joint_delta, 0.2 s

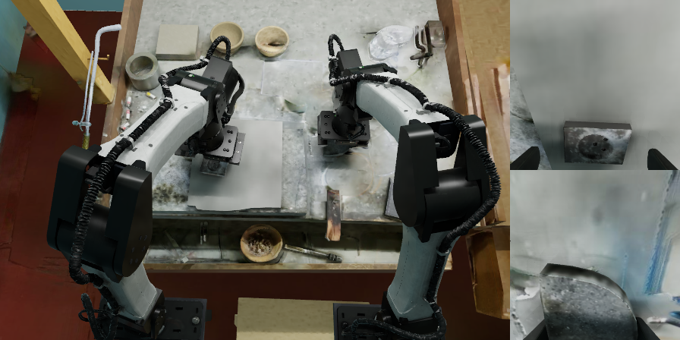R joints 12 123 87 -54 -1 12, 389 -146 14, -1 2 -100, 0 -100 -2, 60. L joints -18 107 77 -59 -1 -10, 326 126 70, 1 1 -100, -14 -99 -1, 81. Camera 20 26 804, 35 2 -94, 3 -100 0

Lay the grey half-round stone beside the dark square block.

R491508499496510496479 L532521604406508506501
